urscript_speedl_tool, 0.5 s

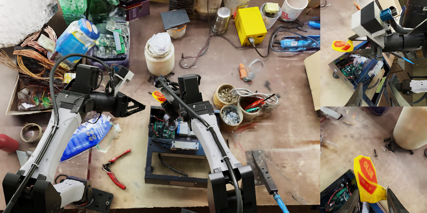R 27 897 373, -40 79 46, 71 -5 71, 41. L -68 791 313, 87 48 9, 45 -72 -53, 34. Camera 1019, 0 93 36, 100 0 0

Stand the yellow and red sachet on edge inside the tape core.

speedl(in_tool([0.008, -0.090, -0.065, 0.05, 0.42, -0.49]), a=5) # right
rq_move(151) # right
speedl(in_tool([-0.045, -0.018, -0.025, -0.05, -0.14, -0.07]), a=5) # left
rq_move(146) # left
